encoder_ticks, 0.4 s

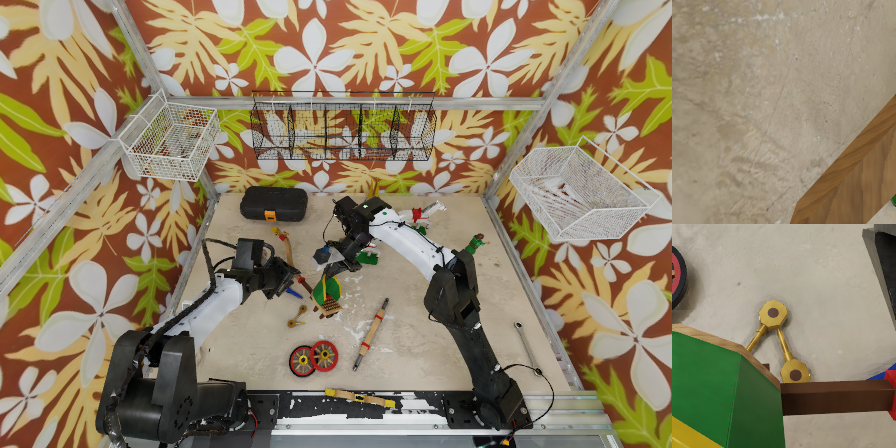R joints 38 138 133 -81 -48 -88, 296 90 138, -44 60 -67, 79 61 3, 5. L joints -6 81 44 -19 29 -55, 321 188 90, 42 -53 -73, 47 -56 68, 36. Camera -50 65 799, 63 0 -78, 0 -100 0
2485,3619,3560,1122,1501,1041,5,1979,2965,2545,1830,2380,1424,36

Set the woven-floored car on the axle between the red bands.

2506,3567,3504,1117,1638,1005,0,2091,2839,2648,1529,2462,1545,36
